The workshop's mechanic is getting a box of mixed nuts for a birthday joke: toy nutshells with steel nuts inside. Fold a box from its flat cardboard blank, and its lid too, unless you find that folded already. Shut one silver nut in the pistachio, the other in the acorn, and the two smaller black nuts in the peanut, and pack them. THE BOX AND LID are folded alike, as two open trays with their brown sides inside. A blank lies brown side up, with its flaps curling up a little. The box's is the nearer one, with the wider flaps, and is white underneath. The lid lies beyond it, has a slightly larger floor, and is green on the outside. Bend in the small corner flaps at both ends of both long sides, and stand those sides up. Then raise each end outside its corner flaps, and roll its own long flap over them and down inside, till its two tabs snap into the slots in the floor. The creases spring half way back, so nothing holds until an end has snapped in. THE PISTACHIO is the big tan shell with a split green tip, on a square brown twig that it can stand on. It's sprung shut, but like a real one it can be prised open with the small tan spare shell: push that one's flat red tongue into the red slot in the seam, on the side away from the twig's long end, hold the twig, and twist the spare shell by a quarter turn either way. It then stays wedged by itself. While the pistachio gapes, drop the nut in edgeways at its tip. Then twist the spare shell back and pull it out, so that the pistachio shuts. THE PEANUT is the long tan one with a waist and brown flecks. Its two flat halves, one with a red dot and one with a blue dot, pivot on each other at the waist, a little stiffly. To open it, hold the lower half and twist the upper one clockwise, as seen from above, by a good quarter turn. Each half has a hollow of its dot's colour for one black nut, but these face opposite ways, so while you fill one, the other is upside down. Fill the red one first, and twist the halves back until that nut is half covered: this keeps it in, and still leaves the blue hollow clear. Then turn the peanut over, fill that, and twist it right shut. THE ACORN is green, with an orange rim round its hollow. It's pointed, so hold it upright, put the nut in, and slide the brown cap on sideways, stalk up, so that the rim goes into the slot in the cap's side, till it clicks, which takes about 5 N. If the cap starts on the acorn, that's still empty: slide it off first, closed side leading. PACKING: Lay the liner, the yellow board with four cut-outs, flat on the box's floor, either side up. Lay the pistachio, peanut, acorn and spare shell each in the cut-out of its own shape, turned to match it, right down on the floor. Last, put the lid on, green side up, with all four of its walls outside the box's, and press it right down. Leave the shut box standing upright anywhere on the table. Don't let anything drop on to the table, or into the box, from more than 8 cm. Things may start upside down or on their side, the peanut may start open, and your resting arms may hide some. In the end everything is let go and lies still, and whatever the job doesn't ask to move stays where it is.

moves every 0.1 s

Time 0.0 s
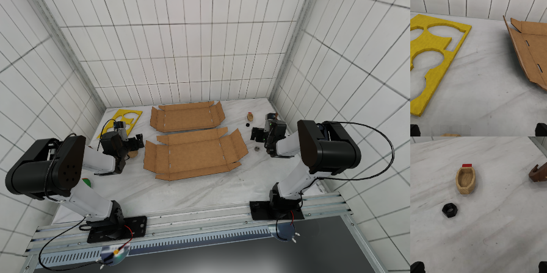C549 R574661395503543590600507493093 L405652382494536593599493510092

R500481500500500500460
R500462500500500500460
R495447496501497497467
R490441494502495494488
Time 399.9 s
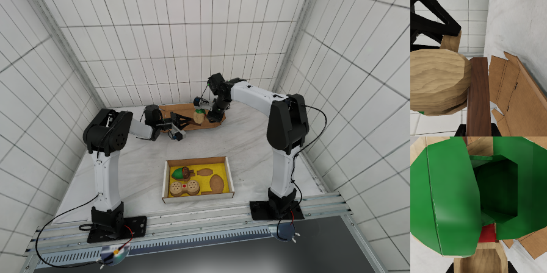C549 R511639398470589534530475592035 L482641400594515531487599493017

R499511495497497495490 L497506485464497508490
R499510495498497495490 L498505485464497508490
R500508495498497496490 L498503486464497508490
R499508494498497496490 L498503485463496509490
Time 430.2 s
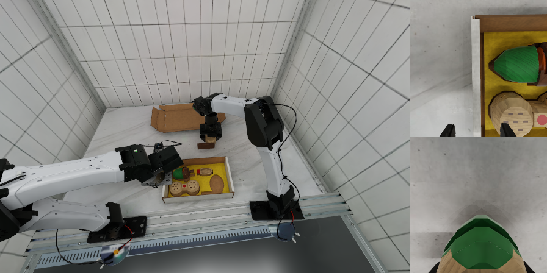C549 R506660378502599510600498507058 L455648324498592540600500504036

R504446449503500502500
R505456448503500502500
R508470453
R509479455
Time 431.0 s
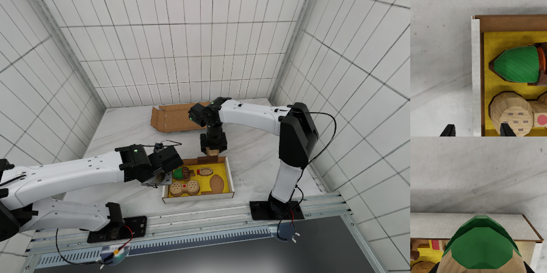C549 R508646347500599511600499509058 L455648324498592540600500504036

R509485456503503501500
R508488457503503501500
R508491458503503501500
R509493461503503501500
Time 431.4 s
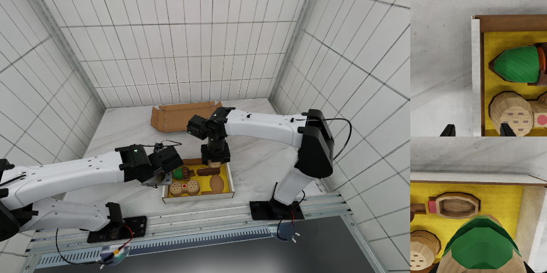C549 R509645332500599511600499510058 L455648324498592540600500504036

R508493472503504501500
R507497481503504501500
R507502486503504501500
R506504487503503501500
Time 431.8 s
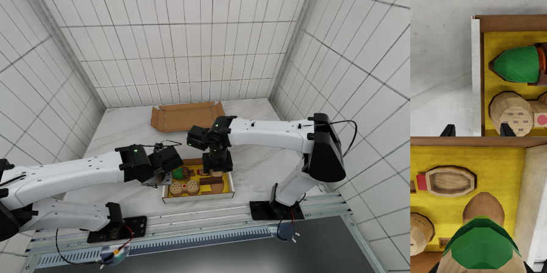C549 R511646324502599510600497508058 L455648324498592540600500504036

R503503490503502502500
R500499494504501504500
R500498496504501504500
R500498496504501504500
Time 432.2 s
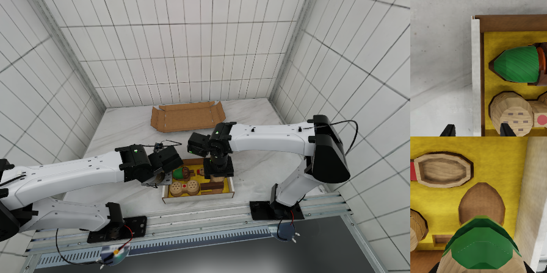C549 R511649321502599510600497507058 L455648324498592540600500504036

R500498495504501503500
R500498495504501503500
R501497497503500503500
R501495500503500503500
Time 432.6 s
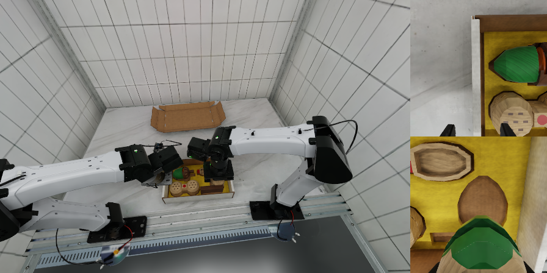C549 R511651319502599511600497507058 L455648324498592540600500504036

R501493502503500503500
R500493502503500503500
R500493502503500503500
R501493502503500503500
R501493502503500503500
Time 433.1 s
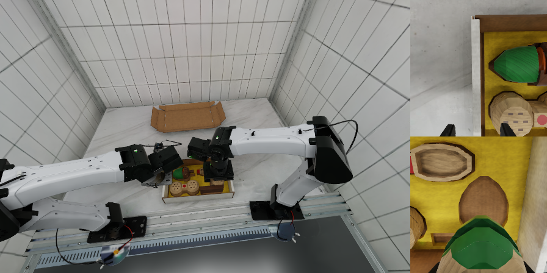C549 R511651319502599511600498507058 L455648324498592540600500504036

R501493501503500503500
R501492501503500503500
R501492501503500502500
R501493501503500502500
R501493501503500502500
R502493502503500502500
R502493502503500502500
R502493502503500502500
R502493502503500502500
R502493502503500502500
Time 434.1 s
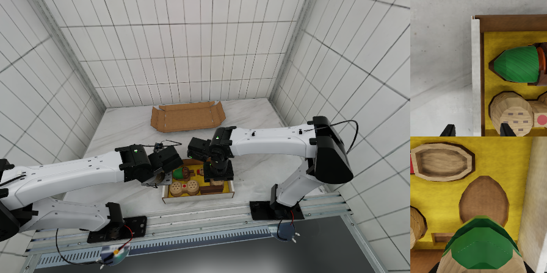C549 R511651319501599511600498506058 L455648324498592540600500504036

R502493502503500502500
R501493502503500502500
R501496501
hold
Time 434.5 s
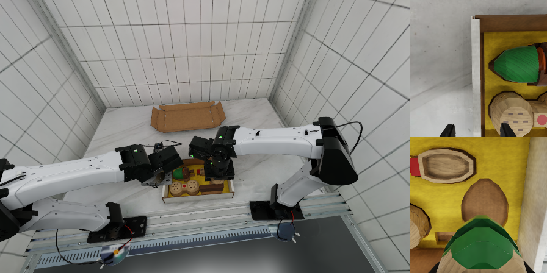C549 R511649319499599514600500506058 L455648324498592540600500504036

hold
hold
R502510504499499500500
R503519507498499500500
R502527509
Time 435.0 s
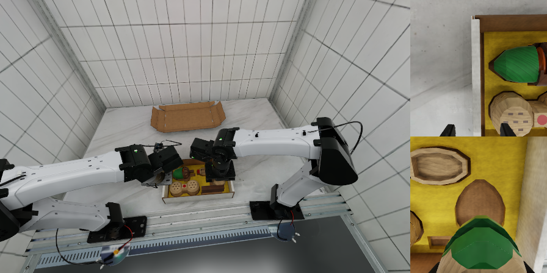C549 R513653320501599513600498506058 L455648324498592540600500504036

R498528509498499502500
R494521507498498503500
R492521504498498503500
R492520502498498502500
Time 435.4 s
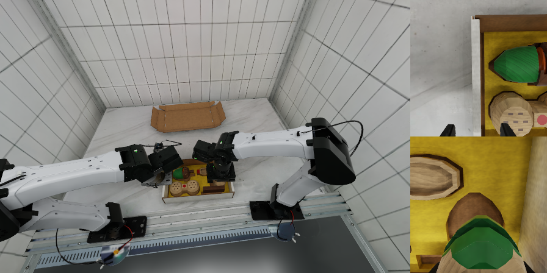C549 R514659322500599514600500506058 L455648324498592540600500504036

R493521501497499501500
R495518500497499501500
R494515500
R495514500
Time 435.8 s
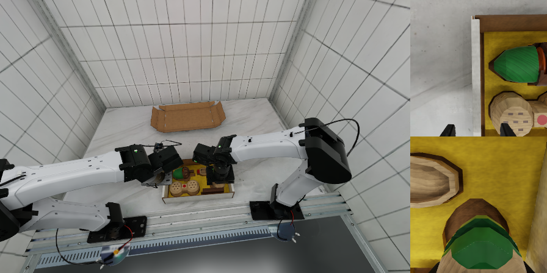C549 R513663322499599513600500507058 L455648324498592540600500504036

R496513501
R497514500
R497514500
R497514500
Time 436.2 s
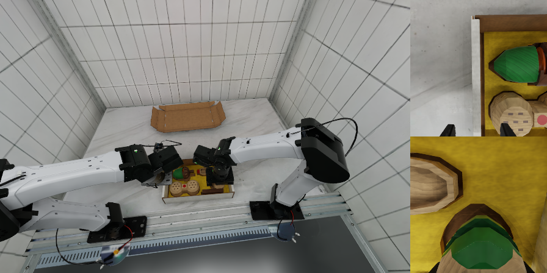C549 R513666322499599513600500507058 L455648324498592540600500504036

R497511500
R497508500
R497506500
R498506499
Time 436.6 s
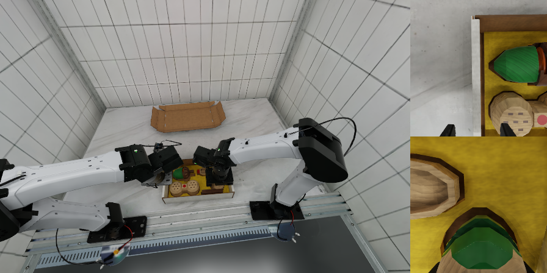C549 R512667322498599514600501507058 L455648324498592540600500504036

R499506499
R499506499
R499506499
R499506499
R499506499497499499500
R499506499
R499504499
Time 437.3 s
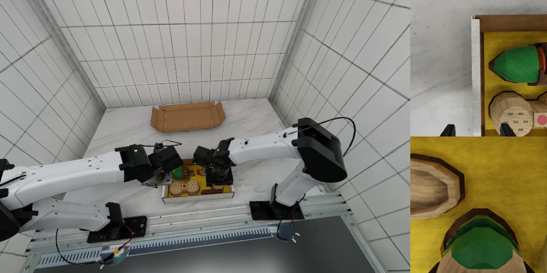C549 R512667322498599513600501507058 L455648324498592540600500504036

R500504499
R499504499
R499505499
R499504499
R499504499
R499504499
R499504499
R499504499
R499504499
R500504499
R501504499
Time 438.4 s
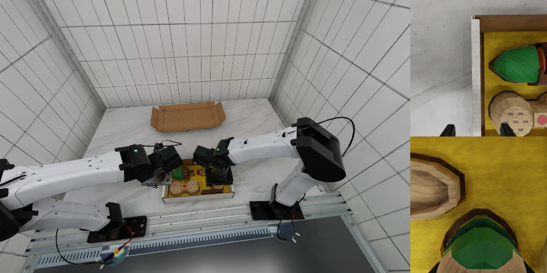C549 R512667322499599512600501507058 L455648324498592540600500504036

R501504499
R500502499499500500514 L500512503
R500500499499500500511 L501523506
R501500500499500500507 L500531508
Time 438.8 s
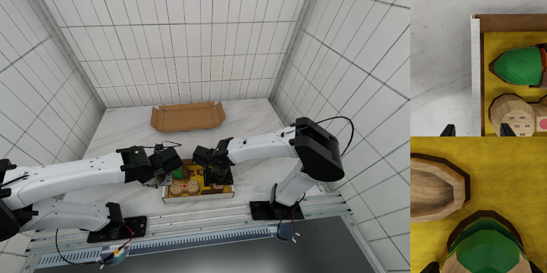C549 R512667322498599511600502507069 L455651324498591540600500504036

R502499500 L500532509
R502488500 L503527510
R502477500 L504524510
R502466499 L504517507
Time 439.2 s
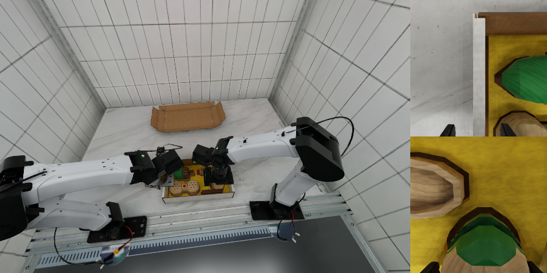C549 R512665322499599510600501507069 L454658327497591541600501505036

R502461499 L503512503
R504466498 L503507500
R506470497 L501507499
R506474497 L499507498
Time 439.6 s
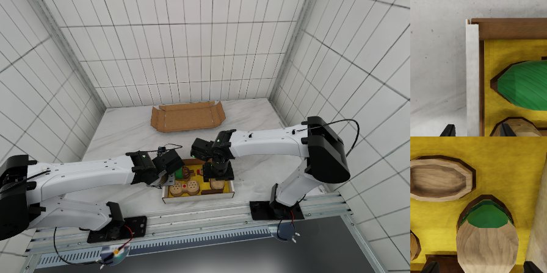C549 R511657322499599510600501507069 L455659328498591542600500504036

R504475497 L499507497
R503477498 L498507497
R503479498 L498507497
R503481498 L498508497
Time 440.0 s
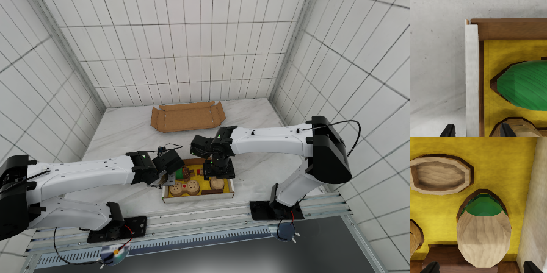C549 R512653322500600510600499507069 L455659328499591542600500504036

R502480498 L498508497
R502480498 L498507497
R502481498 L498508497
R502482498 L498508497
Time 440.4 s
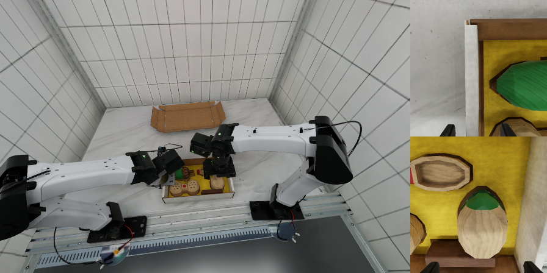C549 R512651322500600510600499507069 L455659328499591542600500504036

R501484498 L498508497
R501486499 L498508497
R501488499 L498508497
R500489499 L498506497
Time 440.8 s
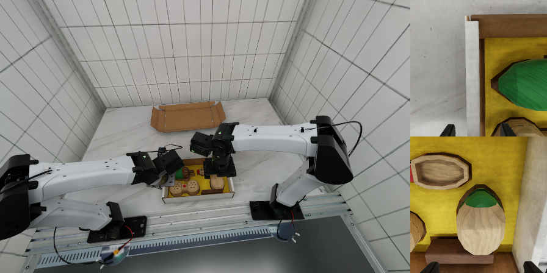C549 R512650322501600510600499507069 L455660328498591541600500504036

R500489499 L499504498
R500489499
R500489500502501502500
R500489500502501502500
R500489500502501502500
R500489500502501502500
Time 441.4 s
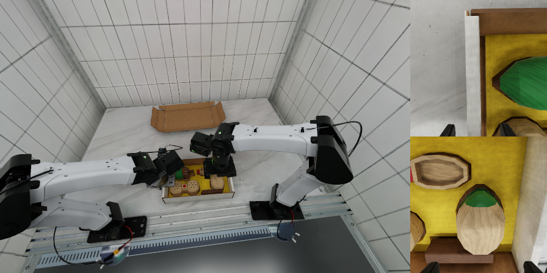C549 R512650322501600510600499507069 L455660328498592540600501503036

R500489500502501503500
R500490500502500502500
R500492499
R500493500
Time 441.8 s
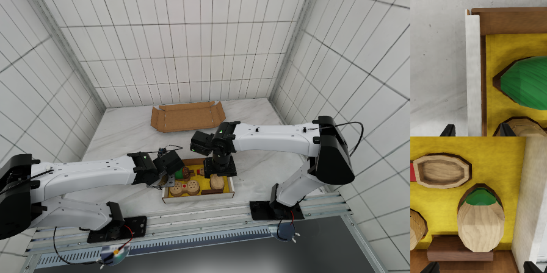C549 R512649322500600510600499507069 L455661328498592540600501503036

R500493500
R500493500
R500494500
R500494500
R500494500
R500494500
R500494500
R500494500
R499495501
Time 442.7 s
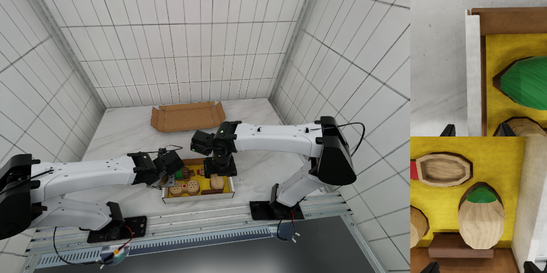C549 R512647321499599510600500507069 L455661328498592540600501503036

R500497501
hold
hold
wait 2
R496496521505489496491 L500500500500499500491
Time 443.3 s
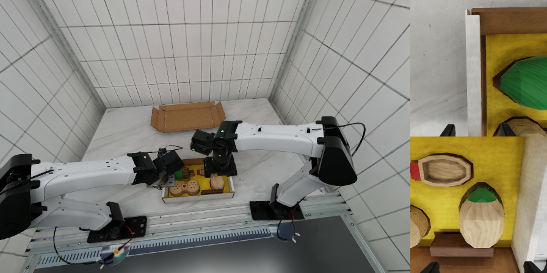C549 R512647322499599511600500508067 L455661328498592540600501503034

R492492541510478491491 L500500500500499500491
R487494558513468487482 L500500500500499500482
R489502566515464482482 L500499500501499500482
R493507566515460480482 L500499500501499500486
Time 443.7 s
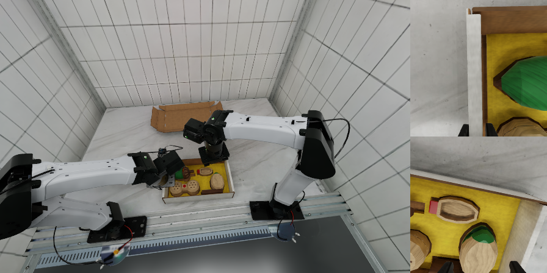C549 R508644337503597524594489532043 L455661328497592540600501504010

R492508567516458480488 L500499500501499500490
R489507569517458481494 L501499501500500499492
R486508571517458481500 L501499501500501500492
R483509573517458481500 L501499500500501500495
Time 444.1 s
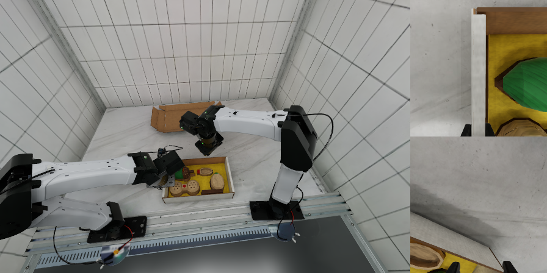C549 R507646357507591540572467561035 L455661328497592540600501505009

R482509574518457482500
R481510572517458483500
R480510571517460483500
R480513566516462484500
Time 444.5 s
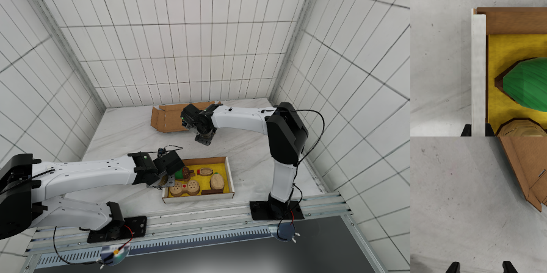C549 R505647377502583556538448576035 L455661328497592540600501505009

R480515562515464485500
R482516555514468487500
R484520548512472488500
R487525538510477490500
